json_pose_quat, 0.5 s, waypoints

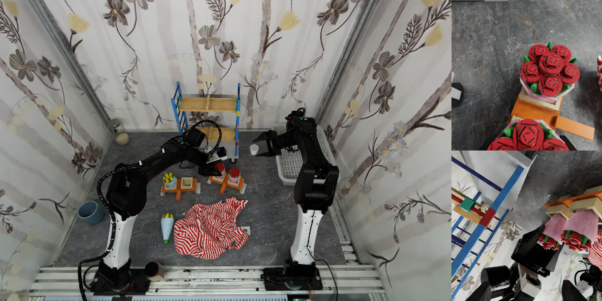R 452 -204 204, 16 81 -57, -86 -17 -49, 54. L 408 -40 111, -1 -72 -69, -100 2 0, 49. Camera -123 -67 891, 63 0 -77, -1 -100 0
{"right": {"position": [0.452, -0.204, 0.204], "rotation": [0.433, -0.747, 0.475, 0.169], "gripper": 0.054}, "left": {"position": [0.408, -0.040, 0.111], "rotation": [0.278, 0.644, -0.656, 0.277], "gripper": 0.049}}

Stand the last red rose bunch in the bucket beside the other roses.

{"left": {"position": [0.410, -0.040, 0.098], "rotation": [0.276, 0.652, -0.654, 0.267], "gripper": 0.038}}
